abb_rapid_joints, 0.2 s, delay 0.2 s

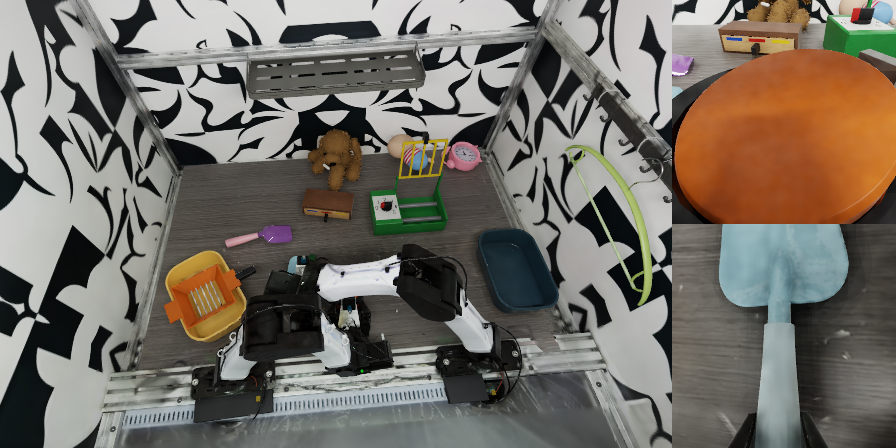R joints 73 124 91 -41 12 71, 172 136 33, 26 18 -95, 3 -98 -18, 23. L joints -91 117 44 -1 -75 -74, 168 8 37, 96 -5 -26, -5 -100 0, 62. Camera -181 50 940, 56 -3 -83, -8 -100 -2
T_ROB_R: MoveAbsJ [72.6,124.4,91.3,-41.2,12.0,70.6], vmax, fine, tool0;
T_ROB_R: g_MoveTo 23.3;
T_ROB_L: MoveAbsJ [-91.5,116.8,43.5,-0.8,-74.6,-73.7], vmax, fine, tool0;
T_ROB_L: g_MoveTo 62.0;

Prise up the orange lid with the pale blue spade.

T_ROB_R: MoveAbsJ [73.5,124.5,89.2,-34.1,17.4,75.5], vmax, fine, tool0;
T_ROB_R: g_MoveTo 0.0;
T_ROB_L: g_MoveTo 20.6;
